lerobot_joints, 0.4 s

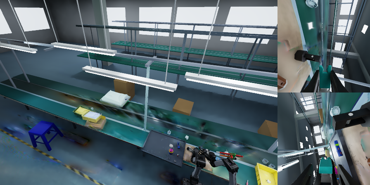R joints 33 116 50 59 -13 98, 415 125 132, 69 72 -13, -22 4 -97, 49. L joints -1 96 27 57 15 -90, 421 156 130, 94 -26 -22, 23 -2 97, 21. Camera -861 589 1754, 80 25 -54, 30 -95 0
{"right_j1.pos": 33.3, "right_j2.pos": 116.4, "right_j3.pos": 49.7, "right_j4.pos": 59.5, "right_j5.pos": -12.9, "right_j6.pos": 97.9, "right_grip.pos": 53, "left_j1.pos": -0.9, "left_j2.pos": 96.5, "left_j3.pos": 27.1, "left_j4.pos": 56.8, "left_j5.pos": 14.7, "left_j6.pos": -90.0, "left_grip.pos": 23}

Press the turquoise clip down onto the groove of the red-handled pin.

{"right_j1.pos": 33.6, "right_j2.pos": 116.7, "right_j3.pos": 50.0, "right_j4.pos": 59.2, "right_j5.pos": -11.0, "right_j6.pos": 98.0, "right_grip.pos": 54, "left_j1.pos": -0.9, "left_j2.pos": 96.5, "left_j3.pos": 27.1, "left_j4.pos": 56.8, "left_j5.pos": 14.7, "left_j6.pos": -90.0, "left_grip.pos": 0}
